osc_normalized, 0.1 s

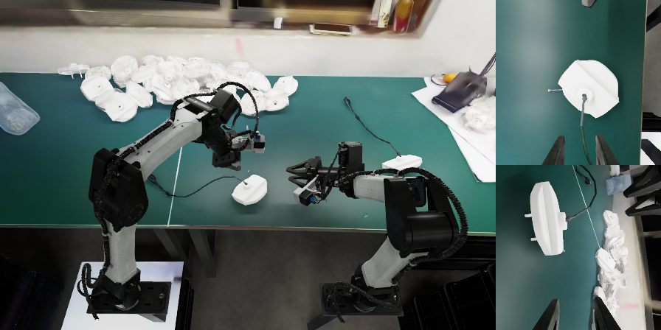R 334 -137 101, 30 88 -37, 35 26 90, 31. L 338 25 151, 2 -40 -91, -100 -1 -2, 28. Camera -160 -6 880, 56 0 -83, 1 -100 0

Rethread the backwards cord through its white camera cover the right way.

[-0.003, 0.003, -0.002, -0.001, 0.003, 0.004, 0.32, 0.000, 0.000, 0.000, -0.003, -0.006, -0.004, 0.40]
